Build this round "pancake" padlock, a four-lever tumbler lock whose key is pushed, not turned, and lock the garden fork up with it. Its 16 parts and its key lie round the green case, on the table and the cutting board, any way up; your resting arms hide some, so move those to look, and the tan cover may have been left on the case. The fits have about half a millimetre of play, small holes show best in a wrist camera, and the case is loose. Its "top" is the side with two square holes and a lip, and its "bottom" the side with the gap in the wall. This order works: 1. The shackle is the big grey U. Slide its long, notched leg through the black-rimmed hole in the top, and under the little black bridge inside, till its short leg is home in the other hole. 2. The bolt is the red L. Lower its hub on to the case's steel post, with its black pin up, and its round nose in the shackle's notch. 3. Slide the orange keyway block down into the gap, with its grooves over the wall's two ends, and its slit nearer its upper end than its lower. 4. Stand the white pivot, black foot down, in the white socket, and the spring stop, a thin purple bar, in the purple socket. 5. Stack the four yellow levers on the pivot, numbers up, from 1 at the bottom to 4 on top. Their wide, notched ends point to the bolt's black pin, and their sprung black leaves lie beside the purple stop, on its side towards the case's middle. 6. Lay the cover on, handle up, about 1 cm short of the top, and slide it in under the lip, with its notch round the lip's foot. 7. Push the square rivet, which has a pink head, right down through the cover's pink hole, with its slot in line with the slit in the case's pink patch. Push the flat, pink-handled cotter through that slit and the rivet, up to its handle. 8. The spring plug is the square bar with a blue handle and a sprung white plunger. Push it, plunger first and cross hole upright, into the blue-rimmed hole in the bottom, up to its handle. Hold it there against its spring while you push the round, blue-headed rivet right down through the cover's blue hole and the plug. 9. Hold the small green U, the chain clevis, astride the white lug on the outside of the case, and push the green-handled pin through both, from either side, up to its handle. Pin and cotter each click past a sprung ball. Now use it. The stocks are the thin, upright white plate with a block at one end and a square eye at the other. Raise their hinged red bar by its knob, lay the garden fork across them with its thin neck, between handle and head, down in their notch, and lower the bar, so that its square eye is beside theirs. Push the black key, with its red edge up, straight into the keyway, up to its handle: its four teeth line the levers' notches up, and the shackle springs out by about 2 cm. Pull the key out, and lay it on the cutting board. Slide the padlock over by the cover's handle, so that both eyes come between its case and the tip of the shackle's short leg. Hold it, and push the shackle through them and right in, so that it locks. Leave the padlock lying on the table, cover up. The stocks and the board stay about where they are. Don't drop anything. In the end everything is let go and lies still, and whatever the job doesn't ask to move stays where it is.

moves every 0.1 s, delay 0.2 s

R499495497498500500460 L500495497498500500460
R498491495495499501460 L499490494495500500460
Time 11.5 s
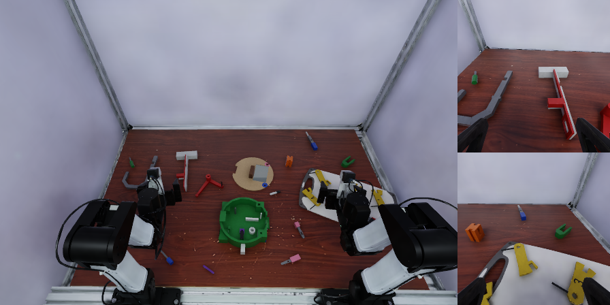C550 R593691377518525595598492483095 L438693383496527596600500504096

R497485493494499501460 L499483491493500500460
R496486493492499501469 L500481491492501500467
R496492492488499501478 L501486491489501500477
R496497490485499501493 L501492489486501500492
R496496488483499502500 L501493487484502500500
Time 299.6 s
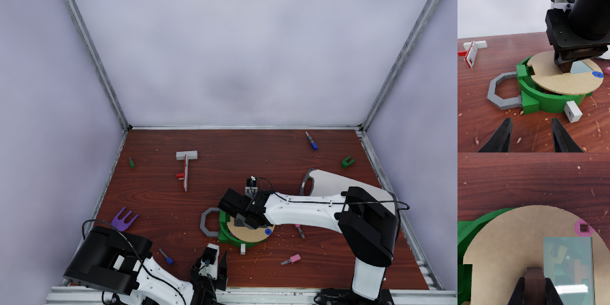C550 R514701352508587549600495493016 L490699320527524593596501472044

R490500499
R492500499
R494500498
R494500499
R494500498
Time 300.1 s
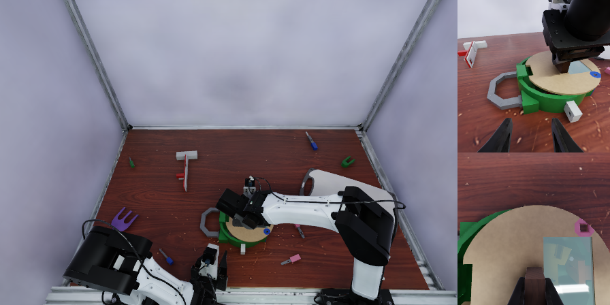C550 R513701352508587549600495492016 L490699320527524593596501472044

R494500498
R495500499
R496500499
R498500499
hold
hold
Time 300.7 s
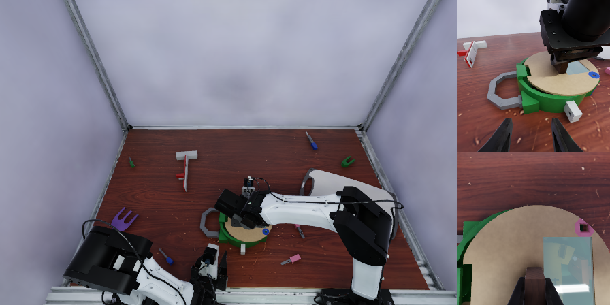C550 R512701352508587549600495493016 L490699320527524593596501472044

hold
R498500499
R496500498
R496500498
R498500499
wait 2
R497500499
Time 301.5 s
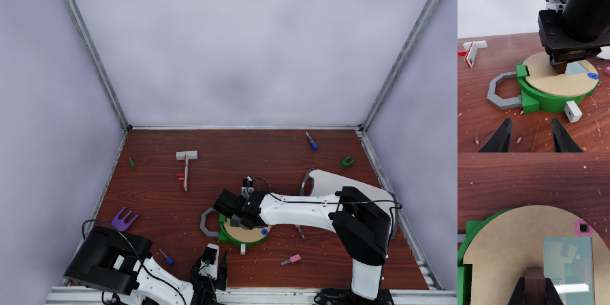C550 R511701352508587549600495492016 L490699320527524593596501472044

R495500499
R493500500
R494500500
R493500500
R493500500
R496500500
hold
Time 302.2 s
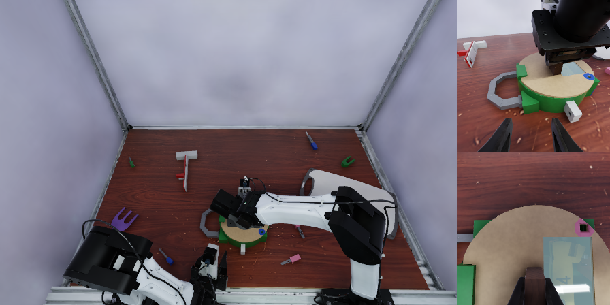C550 R508701352507587549600496493016 L490699320527524593596501472044

hold
hold
R500500500500500500519
R499501500500500500519
R500500500500500500516
hold
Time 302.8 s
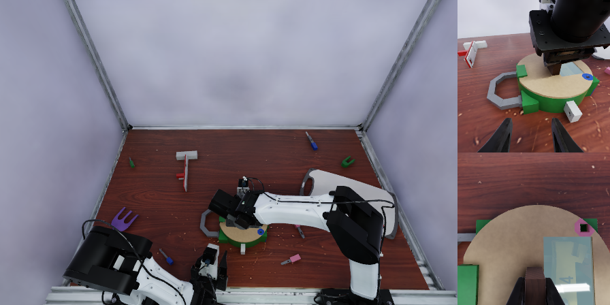C550 R508702352507587548600496493033 L490699320527524593596501472044

R503499502
R503499502
R503499502
R503499502
R502493498
R502487495
R503476488
R502464483
R515460491498498497500
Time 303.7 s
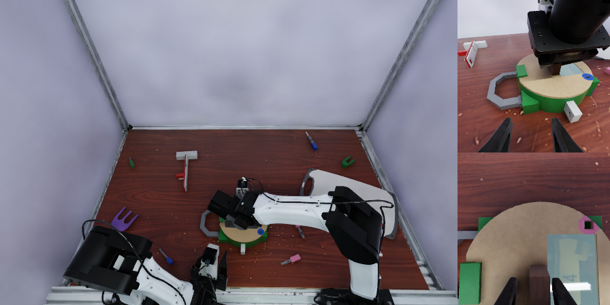C550 R507701351507588548600495493033 L490699320527524593596501472044

R528459502494497494500
R531470507493497492500
R540483509488495489500
R544493506483491486500
R536496501485491489500
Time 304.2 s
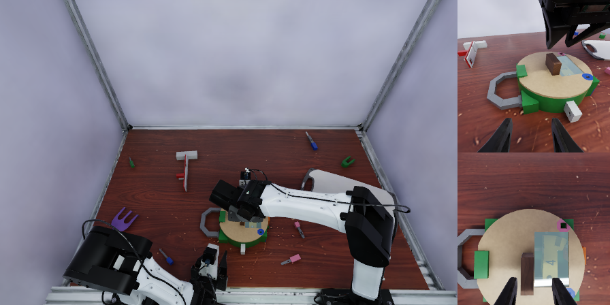C550 R512690352511589544599491494033 L490699320527524593596501472044

R536497501483491490500
R537499498480489491500
R541502497476488491500
R545506498474489491500
R544511493472488492500
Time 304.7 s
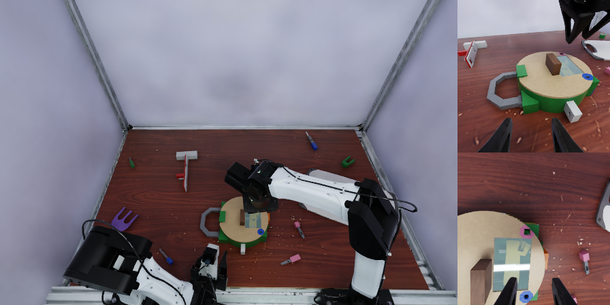C550 R527690356519595526598479504033 L490699320527524593596501472044

R540515489470488494500
R537518486468488496500
R535517485468489499500
R532518484468489502500
R528516483470490503500
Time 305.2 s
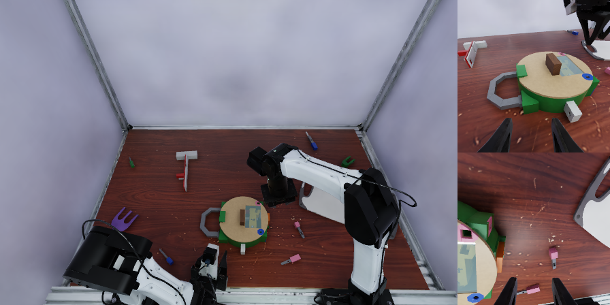C550 R543695357524597498595477519033 L490699320527524593596501472044

R520512483476492504500
R514510483479493505500
R511508484481495505500
R510509485482496504500
R510508486484497503500
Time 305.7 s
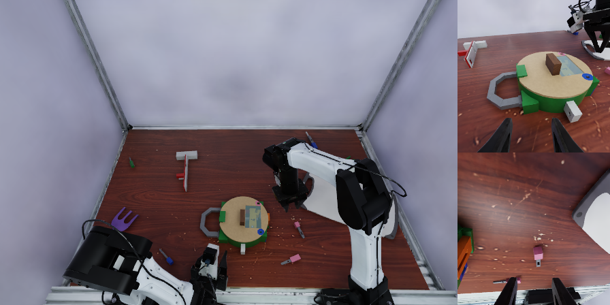C550 R551702356522595477594486529033 L490699320527524593596501472044

R506503486488498503500
R505502487489498503500
R505503487489499502500
R506505487488499502500
R506507487488499501500
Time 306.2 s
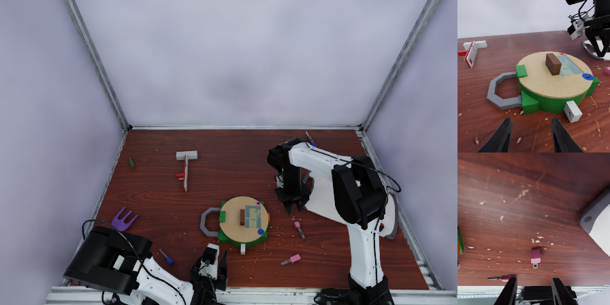C550 R553705355520593470594491532033 L490699320527524593596501472044

R505504487489499502500
R504501488491499502500
R503498488492500501500
R503498488492500501500
R502498488492500501500
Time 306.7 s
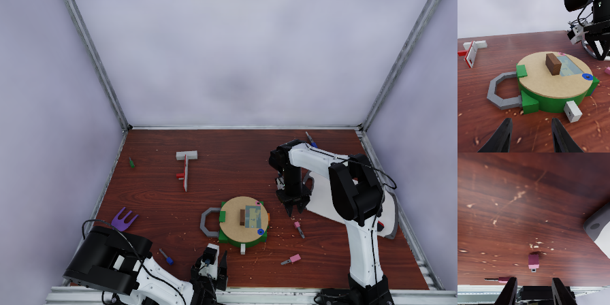C550 R554707355519592466594493533033 L490699320527524593596501472044

R502498488492500501500
R503498490493500500500
R502498493496500500500
R501498496
R500498498
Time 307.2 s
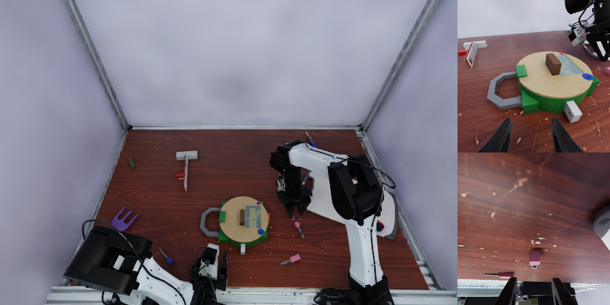C550 R555707352519590460594495534033 L490699320527524593596501472044

hold
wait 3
R501507499
R503513497
R503514497
R502516497
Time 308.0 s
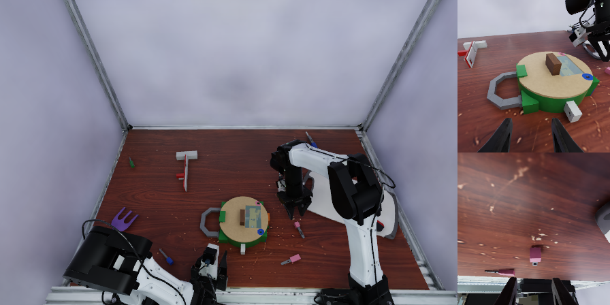C550 R555708351519589459594496534033 L490699320527524593596501472044

R501515500
R501515499
R501512500
R500511500
R500512499
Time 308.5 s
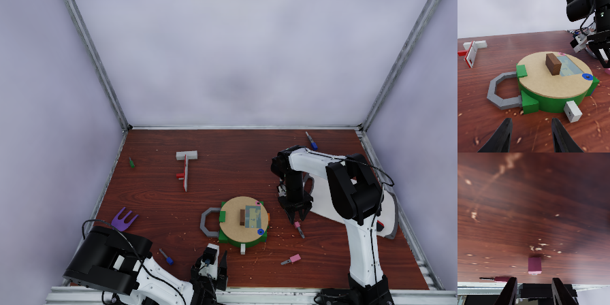C550 R556712349519589458594496534033 L490699320527524593596501472044

R501513498
R500513497
R499510499
R499507500
R499505501
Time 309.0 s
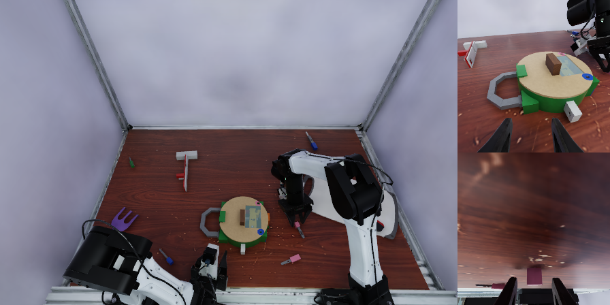C550 R556715348519589459594496534033 L490699320527524593596501472044

R499505500
R499504500
R499504500
R499503500
R500502500
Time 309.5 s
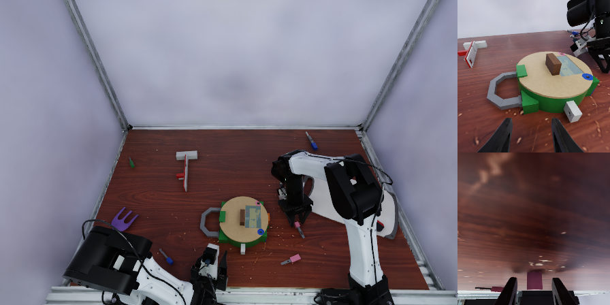C550 R556715349519589459594496534033 L490699320527524593596501472044

hold
hold
hold
hold
R500500499499500500467
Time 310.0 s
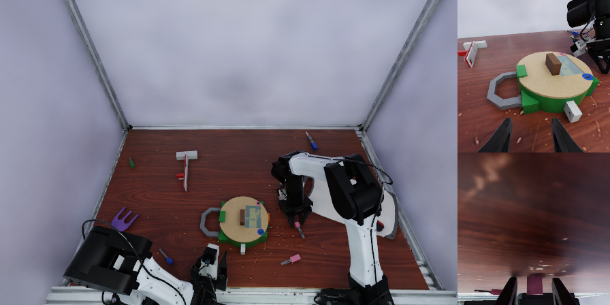C550 R556716349518590460594496534033 L490699320527524593596501472044

R500500499499500500467
R500500500499500500488
R500500500500500500489
R500500500500500500489
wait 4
R500488499
R499476499
R495462502504498507490
R489451506509497514490
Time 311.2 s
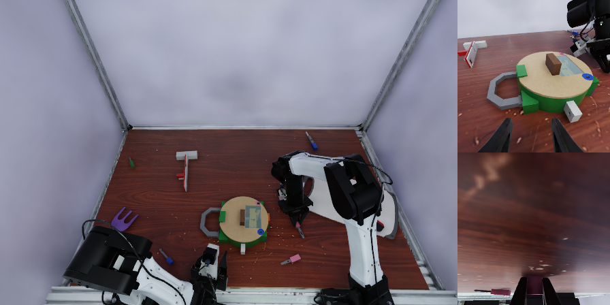C550 R556715348519589459594496534013 L490699320527524593596501472044

R484451508512495520490
R480458509513493523490
R479470508512491523490
R478478509512489523490
R477481511514488524490
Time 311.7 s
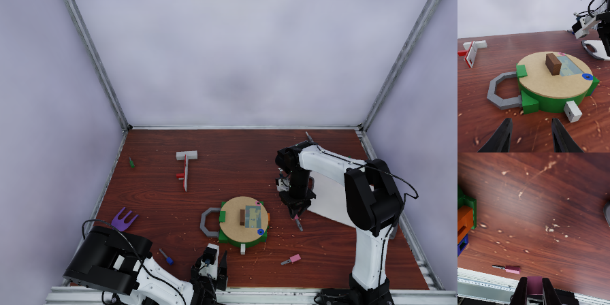C550 R551701350502596471592510539013 L490699320527524593596501472044

R476480514516488525490
R475479517518488525490
R474478518519487525490
R473478519519486524490
R473478519519485524490
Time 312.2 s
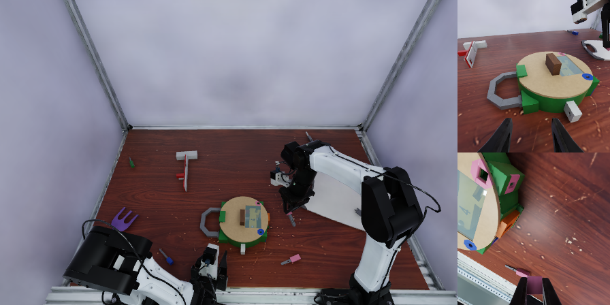C550 R544696353480597483581526553013 L490699320527524593596501472044

R474477519520485524490
R475477518521485524490
R475475518522485524490
R474474519523485523490
R474474520524484523490
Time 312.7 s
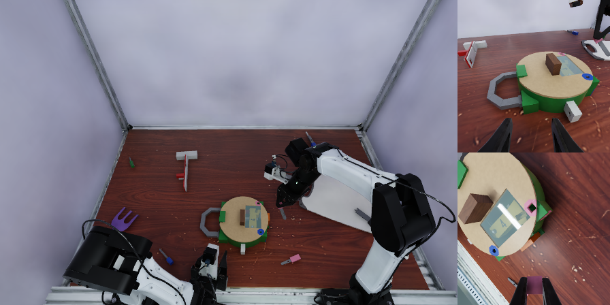C550 R537691356460591494564533569013 L490699320527524593596501472044

R475473520525484523490
R476473519525484523490
R477472518525484522490
R477472517526483522490
R478473516527483522490
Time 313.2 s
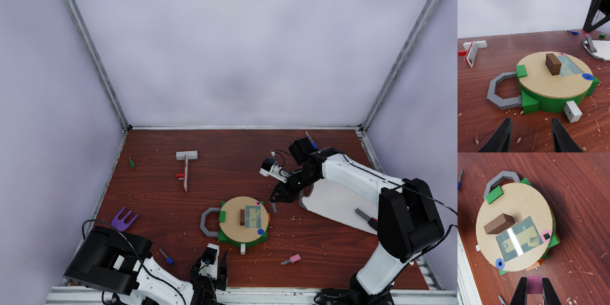C550 R530687360441581503545529585013 L490699320527524593596501472044

R480474514527483522490
R481474513528483521490
R481480512528483521490
R482486510528483521490
R486487509523487517490
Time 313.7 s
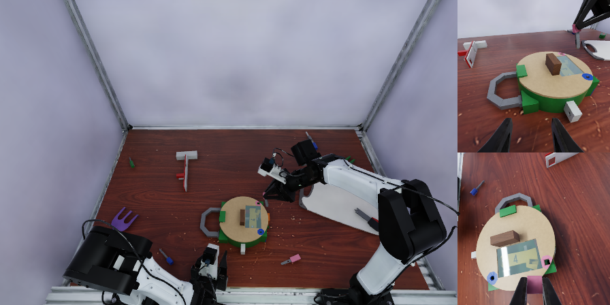C550 R524686362426567507524516596013 L490699320527524593596501472044

R489490509518491513490
R491492510514494510490
R493497508511495508490
R495500507508496507490
R495501507507496507490
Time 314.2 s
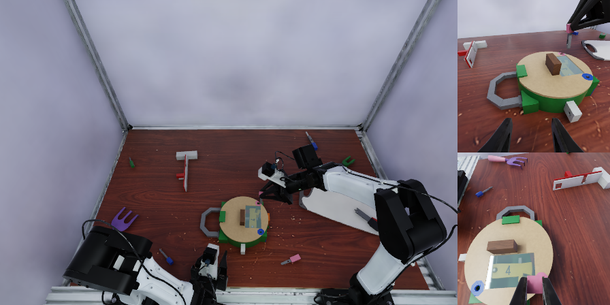C550 R522686363418557509513503599013 L490699320527524593596501472044

R496501506507497506490
R496501506507497506490
R496498505507498505490
R496495506506498505490
R496493506506498505490
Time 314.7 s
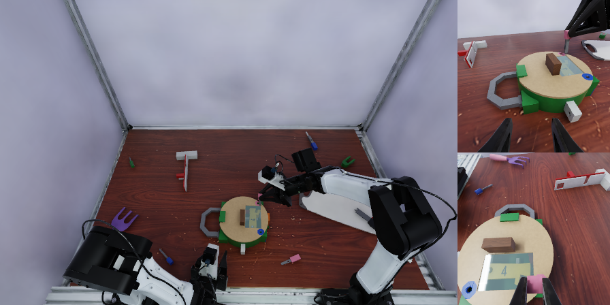C550 R521690363417556508511501599013 L490699320527524593596501472044

R496492506505498505490
R497493505505498505490
R497493505505498504490
R497494504504499504490
R498496503503499502490
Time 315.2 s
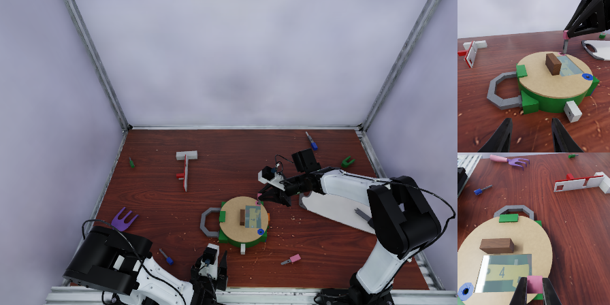C550 R521689364416553509510499599013 L490699320527524593596501472044

R499498501
hold
hold
hold
hold
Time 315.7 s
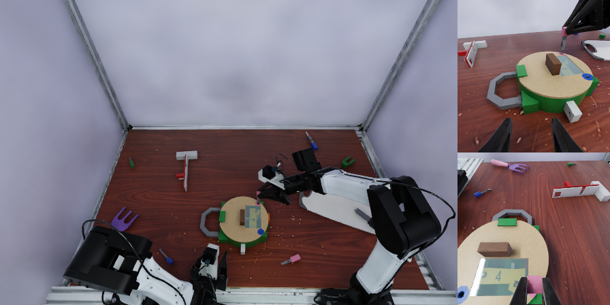C550 R520688364415551510509496600013 L490699320527524593596501472044

R502503500499500501490
R503504501498499502490
R503506500
R501507500
R499503499
R499501499
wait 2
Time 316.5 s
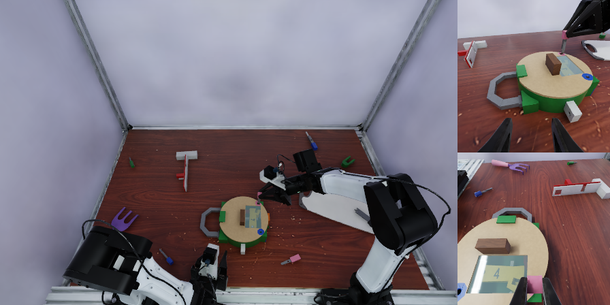C550 R521690365414550509509498600013 L490699320527524593596501472044

hold
hold
hold
R500501498
hold
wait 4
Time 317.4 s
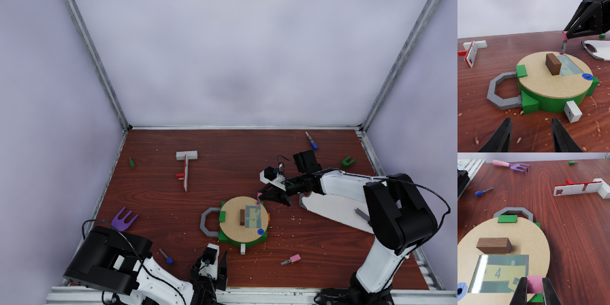C550 R521690364414550508508498600013 L490699320527524593596501472044

R499499500
R499498500501500501490
hold
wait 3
R500500500
R500502500
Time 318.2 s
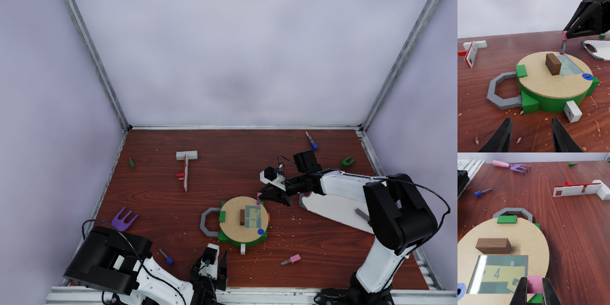C550 R521690365413549508508497600013 L490699320527524593596501472044

R500503500
R500504500
R500505500
R500506500
R500505500
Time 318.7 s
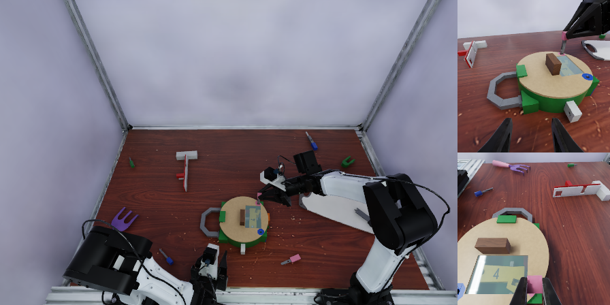C550 R521690365413549509508496600013 L490699320527524593596501472044

R500505500
R500505500
R500505500
R500505500
R500505500
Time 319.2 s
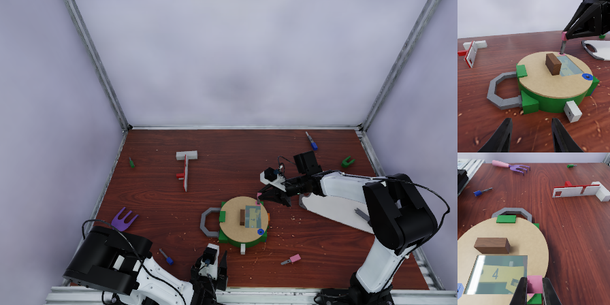C550 R521691365413549509508496600013 L490699320527524593596501472044

R500503500
hold
hold
hold
R500501500
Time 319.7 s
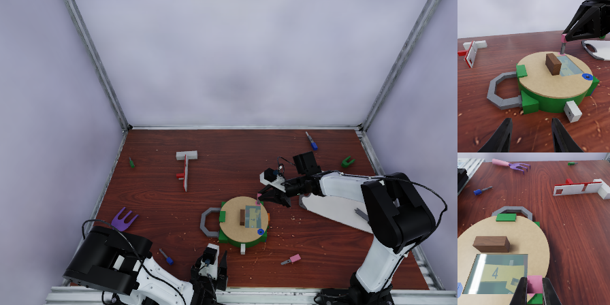C550 R521692365413549509508497600013 L490699320527524593596501472044

R500503500
R499505499
R499506499
R499504499
R500502500
R500502500
R500502500
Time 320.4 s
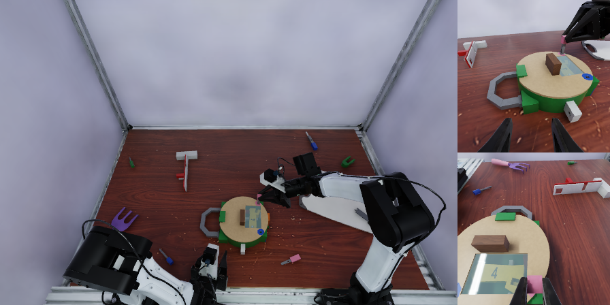C550 R521693365413549509509497600013 L490699320527524593596501472044

R500502500
R500502500
R500502499
R500502499
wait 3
R500503500
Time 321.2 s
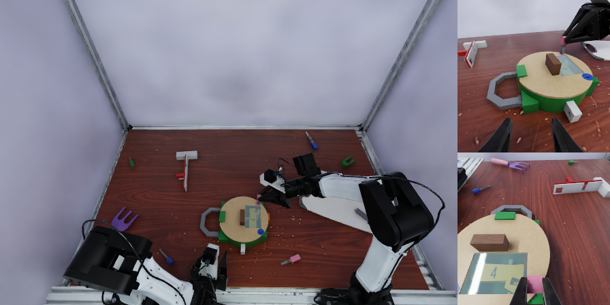C550 R521693365413549509509497600013 L490699320527524593596501472044

R500506500
R499507500
R499509500
R500509500
R499508500
R499505500
R499502500
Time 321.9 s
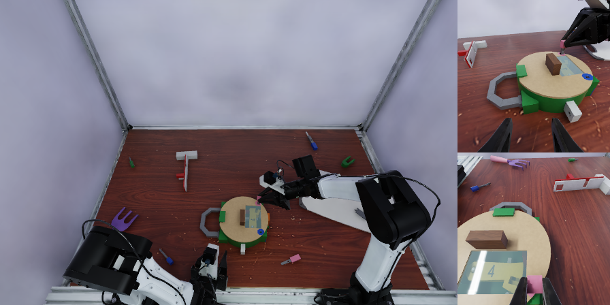C550 R521696365413549509509497600013 L490699320527524593596501472044

hold
hold
R499503500
R499506500
R500507500
R500508500
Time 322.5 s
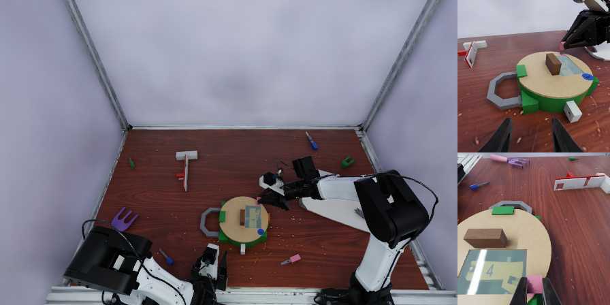C550 R521697365413549509509497600013 L490699320527524593596501472044

R500508500
R500508500
R500505500
R500502500
hold
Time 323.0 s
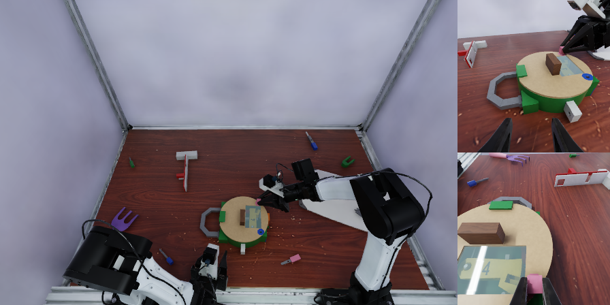C550 R521700365413549509509497600013 L490699320527524593596501472044

hold
R500501500499500500519 L504499500499500502483
R500501500499500500519 L507499500497500504483
R500501500499500500516 L516497499493500508490
L522497498489501512500
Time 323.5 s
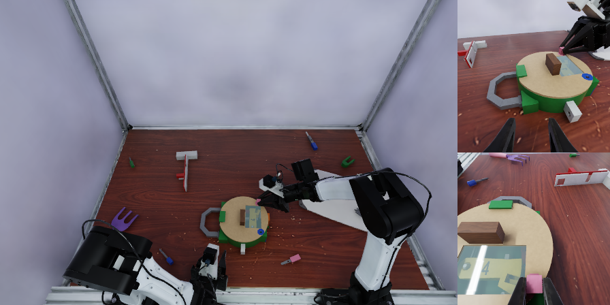C550 R521701365413549509509498600030 L491698320527525593596501472028

R505496500 L526497498486503517500
R510494500 L527499497484505522500
R516490500 L526500496483507525500
R521485501 L526502496482509526500
R525479502 L523507495482511528500
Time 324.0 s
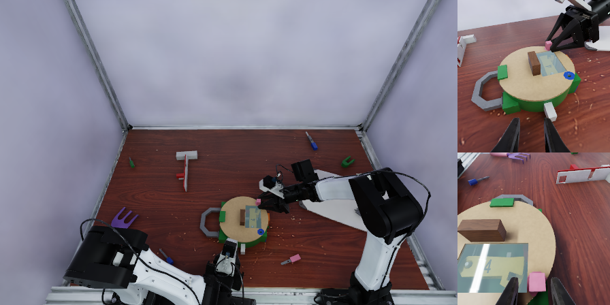C550 R522702364414550507509501600031 L503694318525542587595509469028

R526475501504499501500 L522511495482512529500
R517475502505498501500 L523512494482514527500
R509479501505498502500 L523512494481514526500
R503484501504498502500 L523513493481515524500
R501486501504498502500 L524514493480516523500
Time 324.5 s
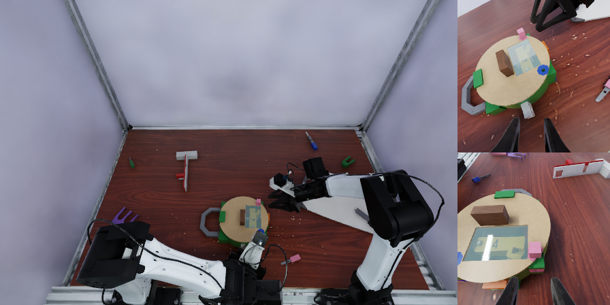C550 R530699364414551508510501599031 L514694317520564574585526455028

R501486503504499502500 L523516493480517521500
R501485504504499502500 L523517493479518520500
R501486504504499502500 L523518493479519519500
R501489504504500502500 L524519492478519517500
R501495502 L524520492478520515500
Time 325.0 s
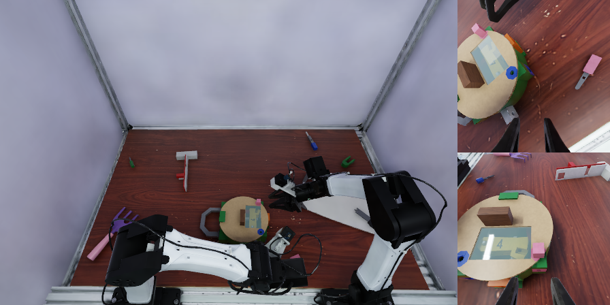C550 R531697363414550508509500600031 L525696316514583554569531435028

L524520493478520514500
R500502500 L523520493478520512500
R500502500 L520519493479518510500
R500502500 L514516493482516508500
R500502500 L511514493484514506500
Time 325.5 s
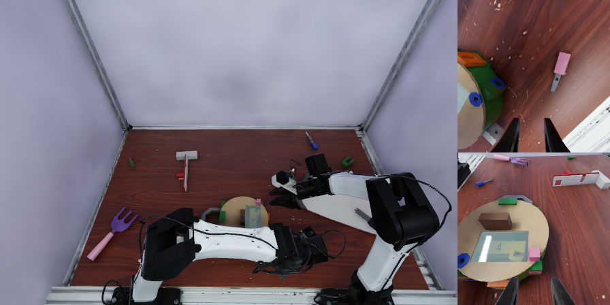C550 R531695364413549509508498600031 L535701315510595531550522416028

R500503499 L510512494485512504500
R500503499 L510512495487510503500
R501503498 L509511496488509503500
R501503498 L507511496490508502500
R501503498 L508510497490507502500
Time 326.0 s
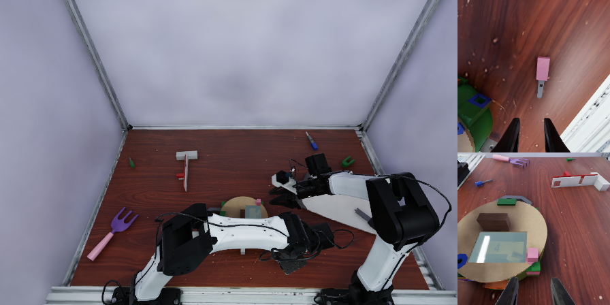C550 R531695364413549509508496600031 L538704314508598515537511408028

R500502499 L508510498490507501500
L508509498491506501500
L504509498493504501500
L502507497494503501500
L502506497496502500500
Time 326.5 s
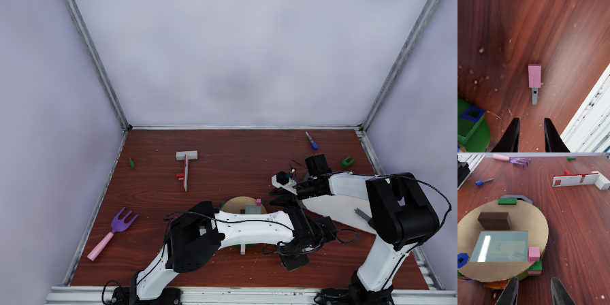C550 R531695364413549509508497600031 L540705314508599508531505405028

L503506499496501500500
L503506500497501500500
L503505500
L501504500
hold
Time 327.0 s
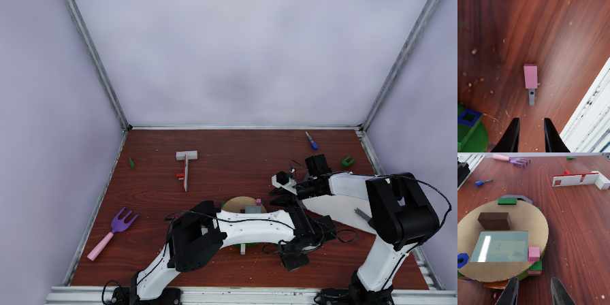C550 R531695364413549509509497600031 L540706314507600504529502404028

hold
hold
hold
L502507502
L503513503
L503514503500499499500
